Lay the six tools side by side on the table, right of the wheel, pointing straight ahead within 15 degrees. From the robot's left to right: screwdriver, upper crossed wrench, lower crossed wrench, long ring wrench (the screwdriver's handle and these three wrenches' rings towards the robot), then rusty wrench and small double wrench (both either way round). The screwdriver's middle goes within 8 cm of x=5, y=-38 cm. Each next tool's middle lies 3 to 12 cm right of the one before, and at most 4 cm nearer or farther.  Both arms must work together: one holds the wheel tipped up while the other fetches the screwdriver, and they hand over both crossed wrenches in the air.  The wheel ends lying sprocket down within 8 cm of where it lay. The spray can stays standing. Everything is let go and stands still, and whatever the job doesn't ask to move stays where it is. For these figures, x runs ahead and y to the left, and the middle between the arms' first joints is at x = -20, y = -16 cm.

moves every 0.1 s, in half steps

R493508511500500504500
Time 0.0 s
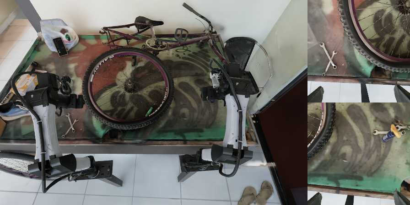C557 R574663367496588547600499509092 L399668355497587549600501505092

R488514525501500506500
R472536560502500518500
R458554588503498528500
R447572612504498547495
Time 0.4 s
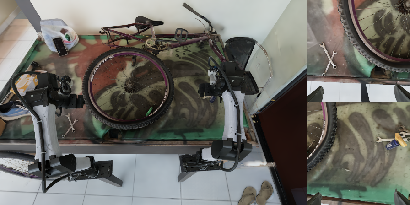C557 R572669379491585551599506508091 L399668355497587549600501505092

R444582621503498558495
R443582619503498571491
R443580615505496577494
R448574610505494581490
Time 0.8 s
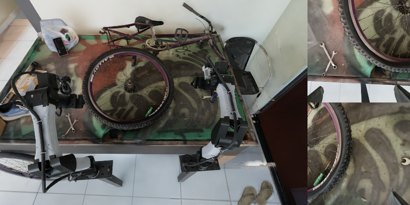C557 R565684402466575557593535510080 L399668355497587549600501505092

R448572606504492583493
R447570597504490583491
R445568589500488582494
R443566577497484580494
